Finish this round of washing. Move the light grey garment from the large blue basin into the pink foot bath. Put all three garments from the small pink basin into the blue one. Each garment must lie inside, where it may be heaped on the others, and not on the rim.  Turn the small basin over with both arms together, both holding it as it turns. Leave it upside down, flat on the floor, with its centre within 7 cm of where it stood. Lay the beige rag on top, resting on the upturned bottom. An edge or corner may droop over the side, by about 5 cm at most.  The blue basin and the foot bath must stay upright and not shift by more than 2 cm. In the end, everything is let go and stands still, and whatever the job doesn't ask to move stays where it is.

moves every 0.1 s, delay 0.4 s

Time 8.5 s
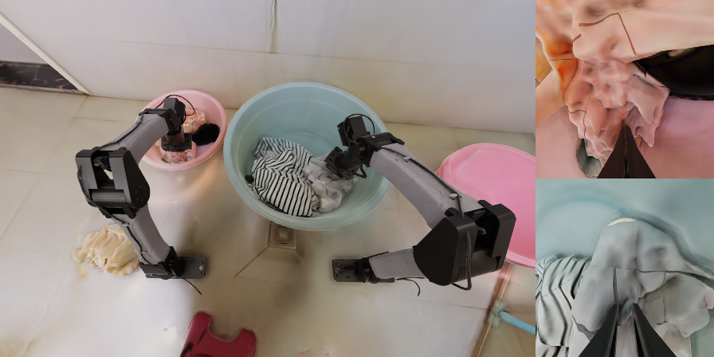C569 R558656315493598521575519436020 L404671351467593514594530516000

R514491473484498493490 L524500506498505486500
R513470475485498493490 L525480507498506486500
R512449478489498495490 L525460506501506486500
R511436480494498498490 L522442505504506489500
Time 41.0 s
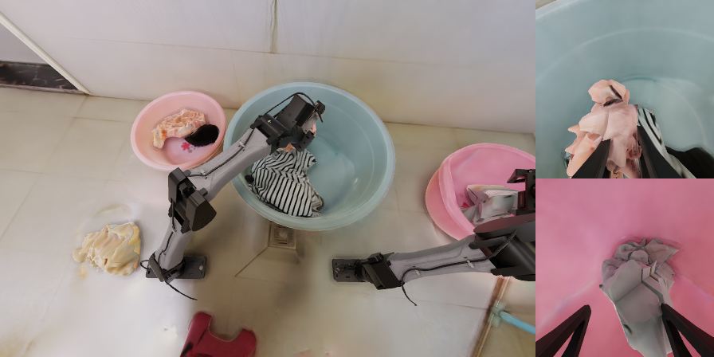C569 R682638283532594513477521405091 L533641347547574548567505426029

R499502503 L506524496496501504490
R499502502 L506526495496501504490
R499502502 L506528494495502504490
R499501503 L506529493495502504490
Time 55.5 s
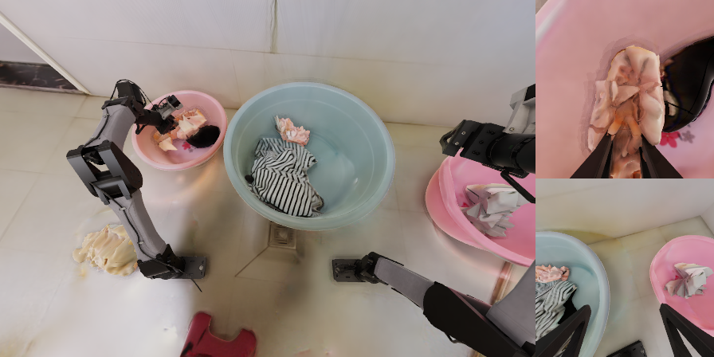C569 R609589298526577558591501458091 L401665382532582548563519425030

L514499479489502495490
L512479479490502496490
L513458478493502499490
L514439481498501503490
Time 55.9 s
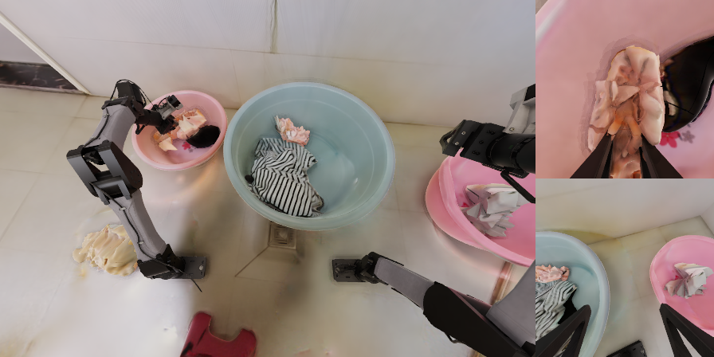C569 R609589298526577558591501458091 L402665382532582548563519425030

L519430479502500510490
L522418477505500515490
L517430484506499513490
L518438480505497515490
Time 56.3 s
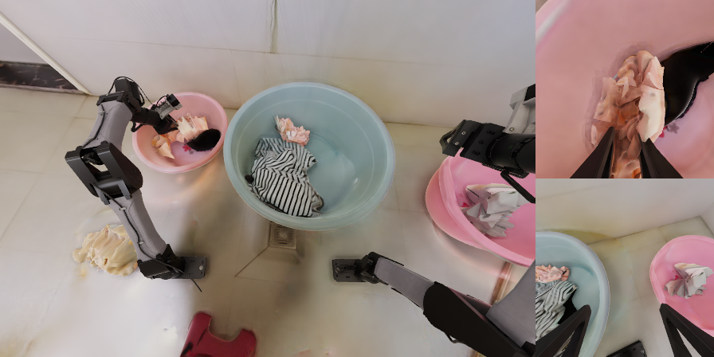C569 R609589298526577558591501458091 L403662377533585540564511424030

L516447477504495518490
L518442474505493518490
L524432472509493517490
L523427475513492511490
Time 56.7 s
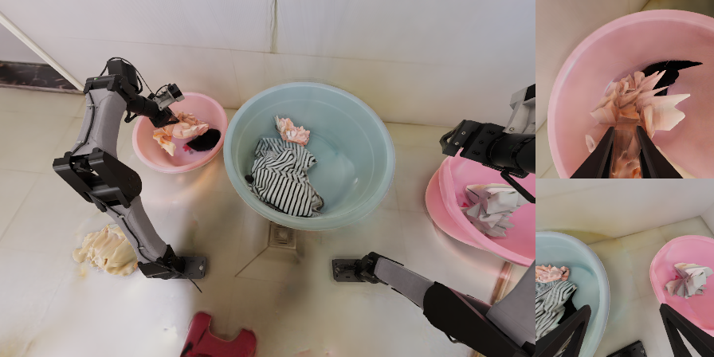C569 R609589298526577558591501458091 L412643370525588540559519422030

L518427478516491506490
L514428482518489500490
L513427485520489497490
L516425488522490494490
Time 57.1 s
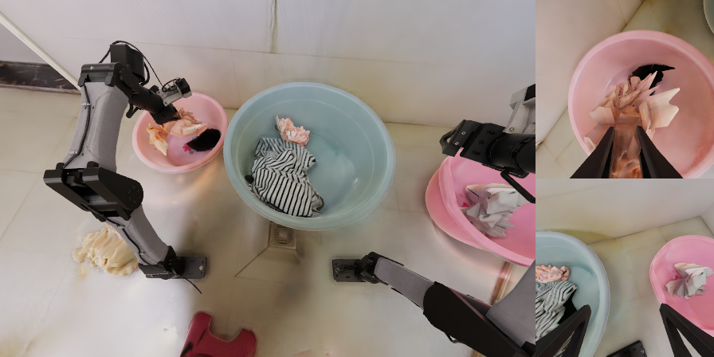C569 R609589298526577558591501458091 L421629363510590543557530423030

L518421490524491492490
L516423493524492492490
L512428495523492493490
L505445498519493495490
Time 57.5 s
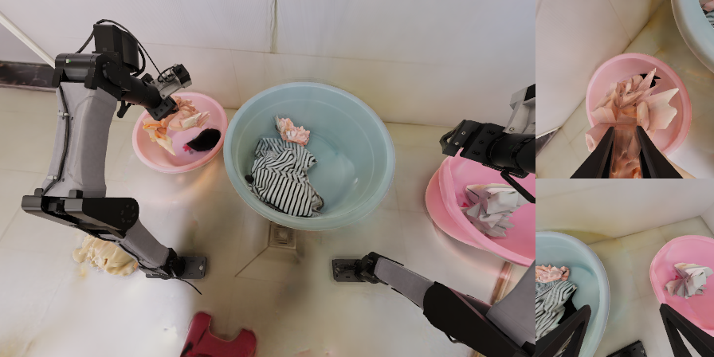C569 R609589298526577558591501458091 L428611355507584553561539431030

L500460501515494497490
L497469504512495499490
L497473506512496500490
L497473506512497500490
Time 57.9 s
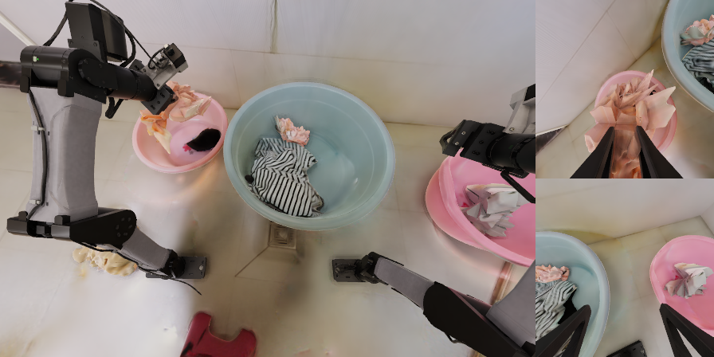C569 R609589298526577558591501458091 L434596352510576564567543439030

L498472506512498500490
L498473506511498499490
L499476507511499499490
L500480507509499499490
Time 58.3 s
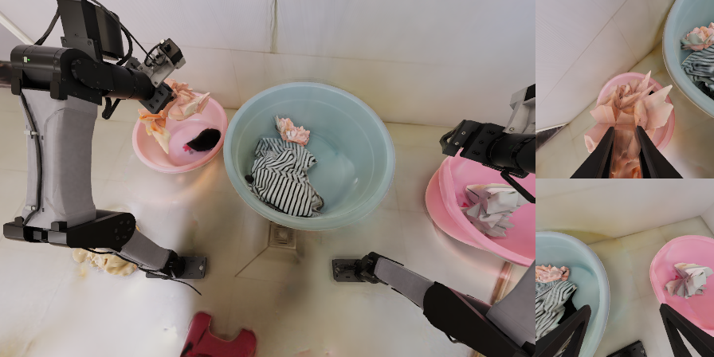C569 R609589298526577558591501458091 L434593351509575566569543442030

L500487506507500500490
L501494505503500500490
L501499504
L501501502
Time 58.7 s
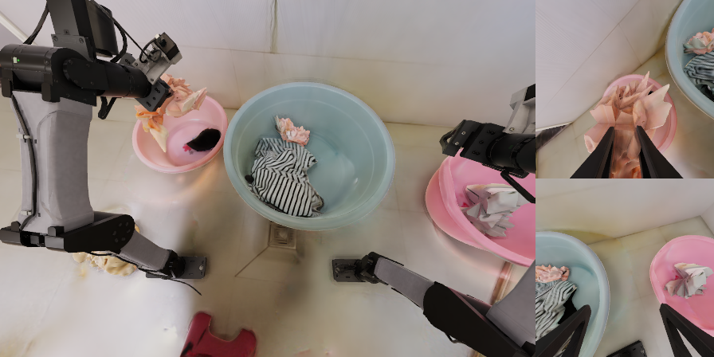C569 R609589298526577558591501458091 L433589351508571570570546445030

L500504502
L500506503
L500506502
L500506502
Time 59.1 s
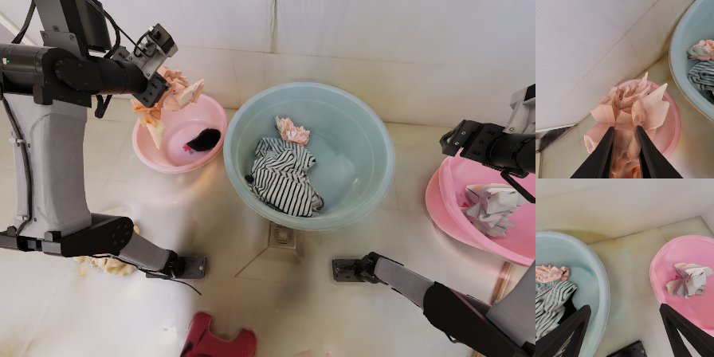C569 R609589298526577558591501458091 L433585352508567574570549448030

L500506502
L500506502
L500506502
L500505502
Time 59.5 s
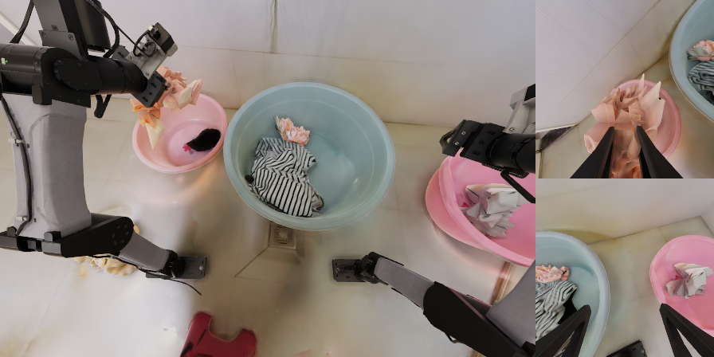C569 R609589298526577558591501458091 L433585352508567574570549448030

L500504502
L500503501
hold
L500499498
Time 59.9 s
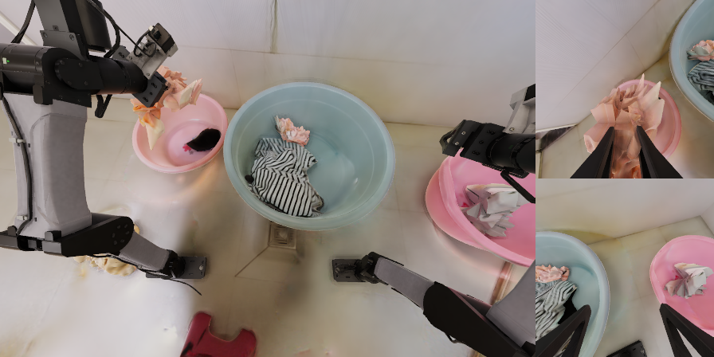C569 R609589298526577558591501458091 L433585352508567574570548448030

L500499498
hold
hold
hold
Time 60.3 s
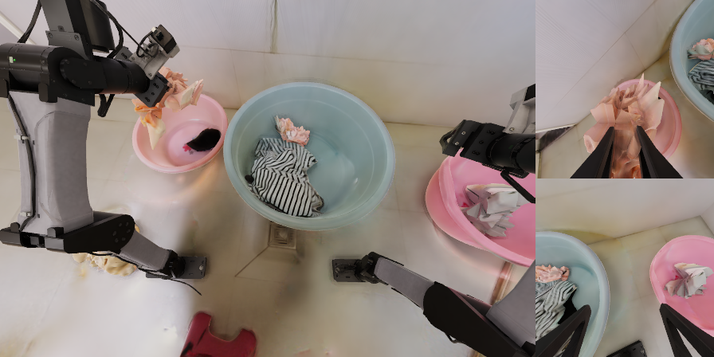C569 R609589298526577558591501458091 L434587353508568573570548447030

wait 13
L512496498502503499490
L525494497503506498490
L537491495505509498490
L543489495506510497490
L542487496507509496490
L541487497508508495490
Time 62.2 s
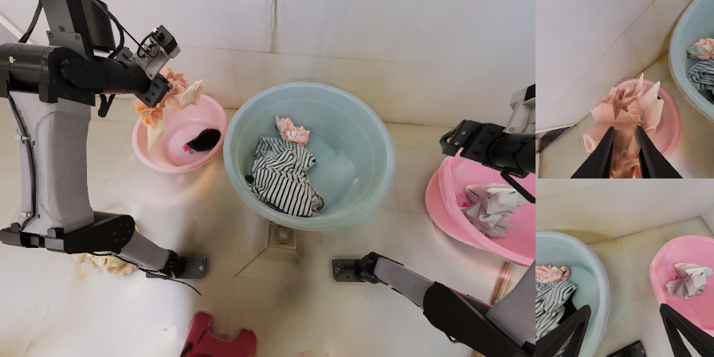C569 R609589298526577558591501458091 L435587352509568573569548446030

L541488498507508495490
L543489498507508494490
L529490501506505495490
L529492502506504495490
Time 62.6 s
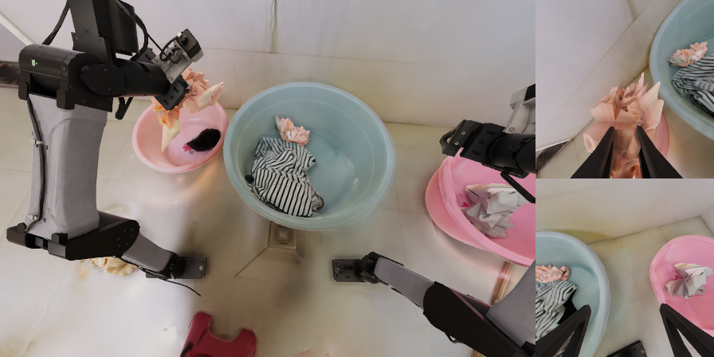C569 R609589298526577558591501458091 L450585350518566572563549439030

L533496503505505495490
L542498501505507495490
L533499503504505495490
L532504505503504496490
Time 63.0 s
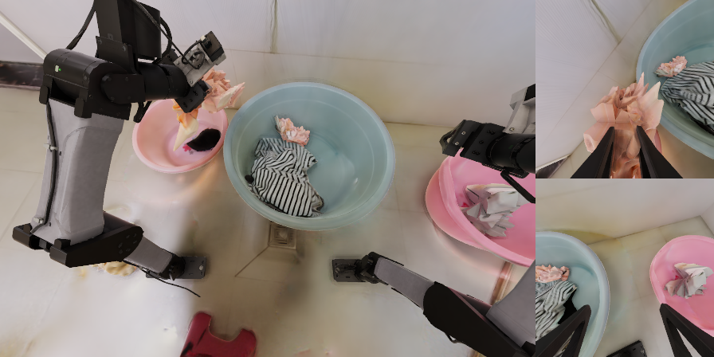C569 R609589298526577558591501458091 L462583347527563572558549435030

L534509507502504496490
L542513506501506496490
L534513508501504497490
L534519510500504498490
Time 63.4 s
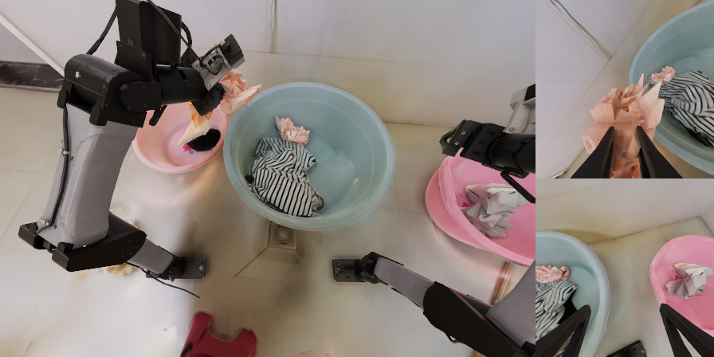C569 R609589298526577558591501458091 L474582344535560572554550432030

L536524510499504498490
L544529508499505498490
L535524509499504498490
L533526510499503499490
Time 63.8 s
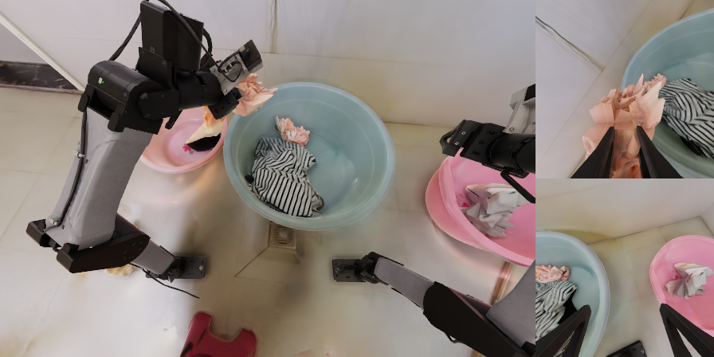C569 R609589298526577558591501458091 L484582342541558570550550429030

L533526510499503498490
L540531508499504499490
L533528507499503499490
L534529508498503499490
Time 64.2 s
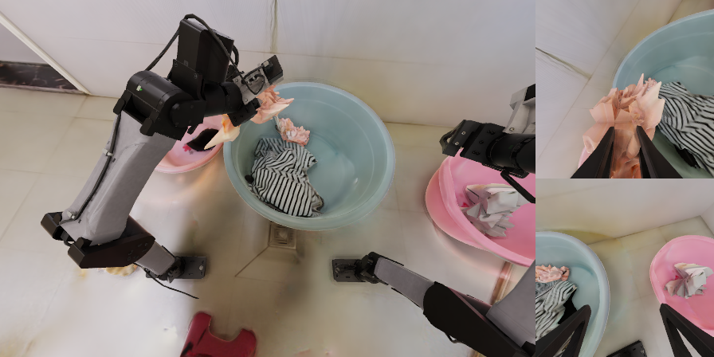C569 R609589298526577558591501458091 L494588340546560566545549425030

L534530508498502499490
L540532507499503499490
L532526507
L532526506499503498490
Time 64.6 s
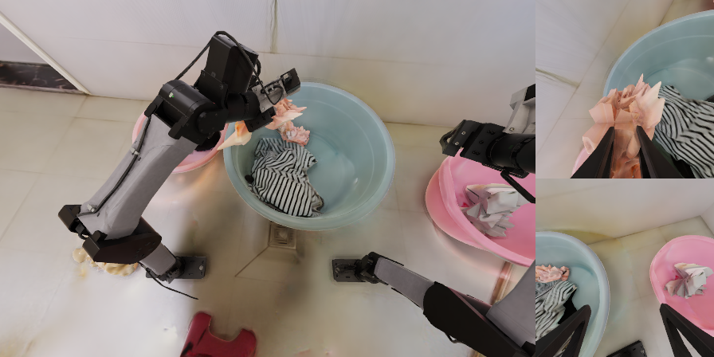C569 R609589298526577558591501458091 L504594339549561562540548422030

L533528506499503498490
L539534505498504499490
L532531505498503499490
L533531504498503500490
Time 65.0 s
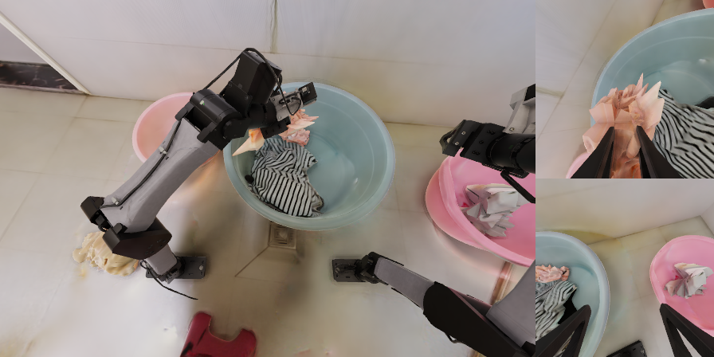C569 R609589298526577558591501458091 L513600337551563559536547419030

L534526505499503498490
L540527504499504498490
L533519505500502497490
L532521504500502497490
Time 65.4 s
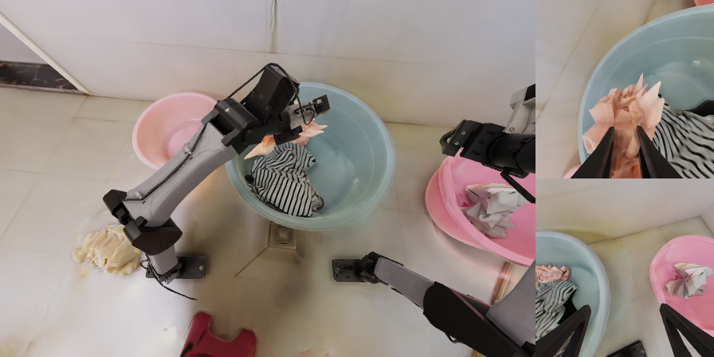C569 R609589298526577558591501458091 L522608336553565555531545417030

L531522504500502496490
L536526504500503496490
L529522505500502497490
L528526504499502497490
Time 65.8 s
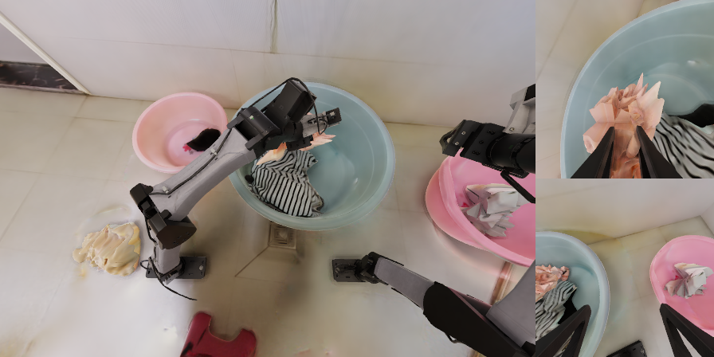C569 R609589298526577558591501458091 L531617335554568551526544414030

L528528504499502497490
L531533504499502497490
L526529504499501497490
L523534502498501498490
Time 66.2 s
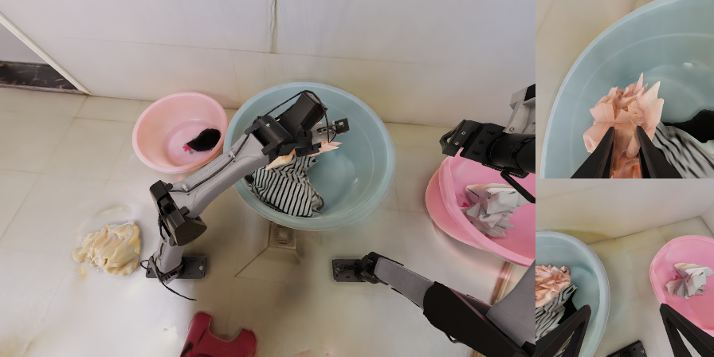C569 R609589298526577558591501458091 L538624334555569548523543413030

L520534501497501499490
L518538502497501500490
L517542501496501501490
L514536500496500501490
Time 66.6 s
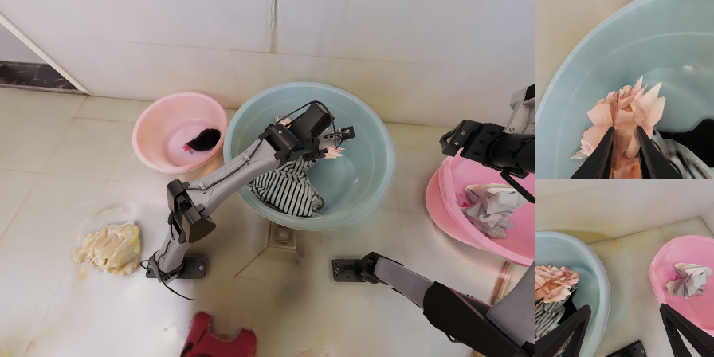C569 R609589298526577558591501458091 L545631333556568547521543412030

L511532499496500501490
L510528499496500500490
L509526501497500500490
L509525502497500499490
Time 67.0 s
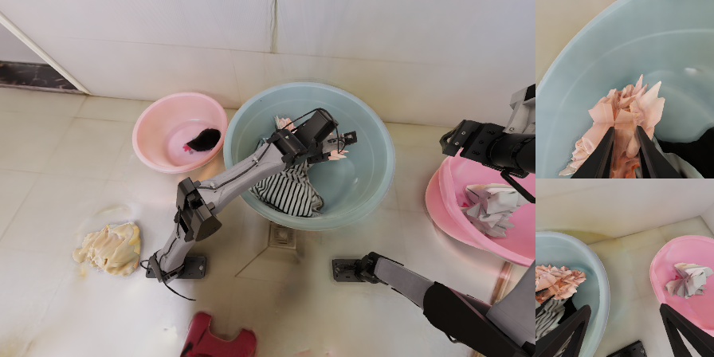C569 R609589298526577558591501458091 L549637334557568546520543412030

L509524502
L510524501
L511524501
L510524500497500499490
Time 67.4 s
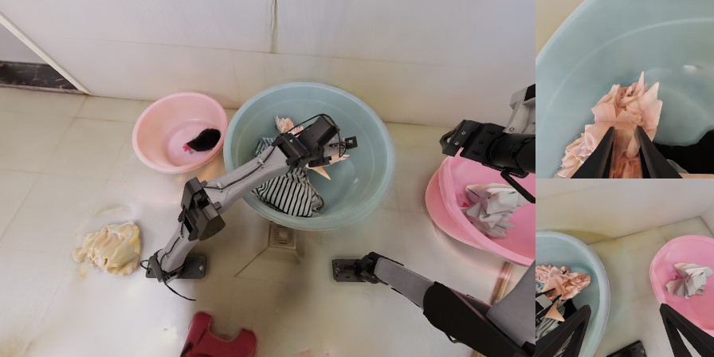C569 R609589298526577558591501458091 L551642333556570544519541411030

L509523500497500500540
L507520500497500500540
L506518500497500500540
L504522500497500501526
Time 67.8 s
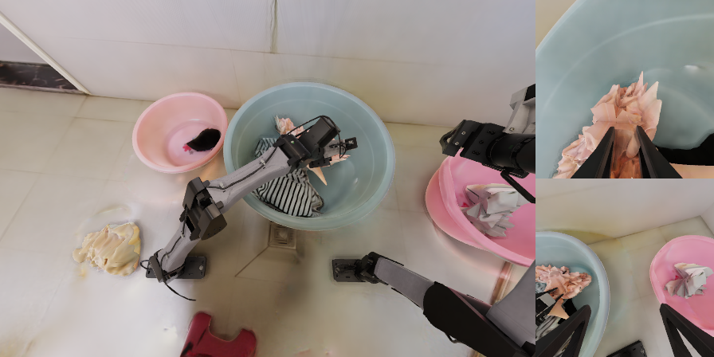C569 R609589298526577558591501458091 L552643333556570544519541411029

L503524500496500501520
L502523499496500502508
L500518498496500502500
L500511498
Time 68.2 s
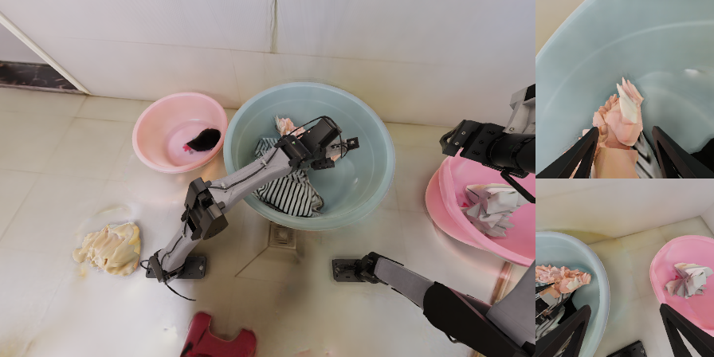C569 R609589298526577558591501458091 L553643333558568545520542411078

L500503498
L499501498
L499501498
L498501499
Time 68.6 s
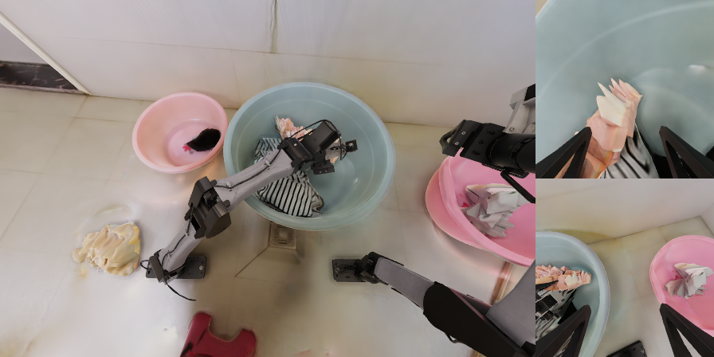C569 R609589298526577558591501458091 L554648333556570544520540410091

hold
hold
L498501500
L498501500
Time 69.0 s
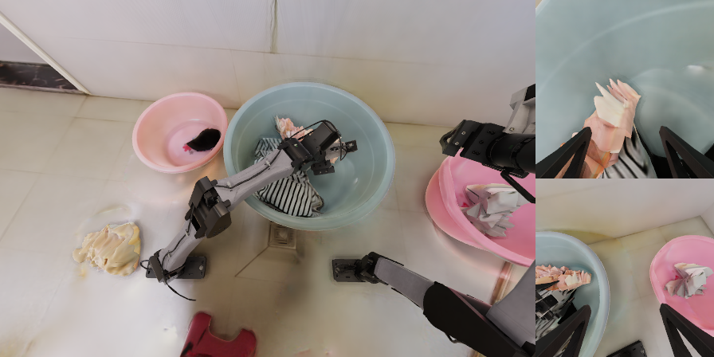C569 R609589298526577558591501458091 L554649333557570543520539410091

L498501500
L498501500
hold
hold
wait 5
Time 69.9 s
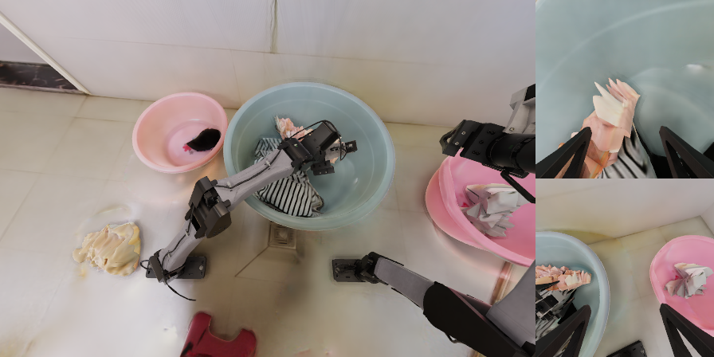C569 R609589298526577558591501458091 L554649333557571542519538410091

hold
L493488496
L487477491
L473461486
L460443482501499500500
L455434486502498499500
L455438492503497498500
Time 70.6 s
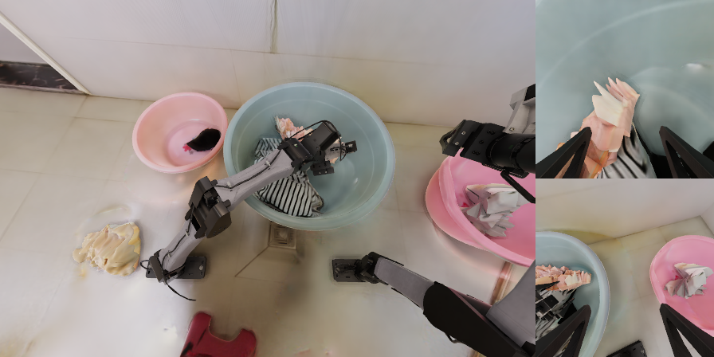C569 R609589298526577558591501458091 L554649332556571542519538410091

L453454498502496501500
L462478500500497503500
L461487502499497505500
L457488502499497506500
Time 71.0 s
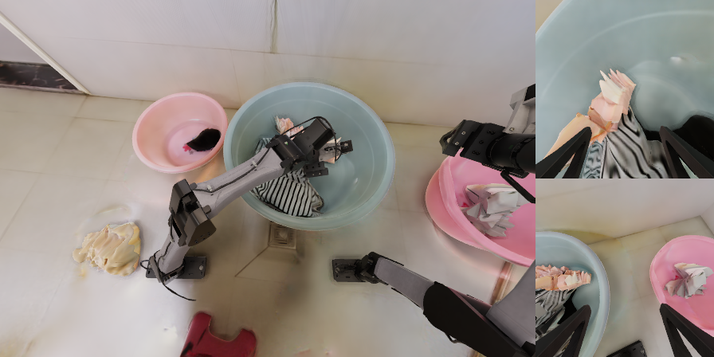C569 R609589298526577558591501458091 L545638327555573542519538409091

L449482503500496506500
L458478502501497503500
L458475502502497503500
L457478501502497504500
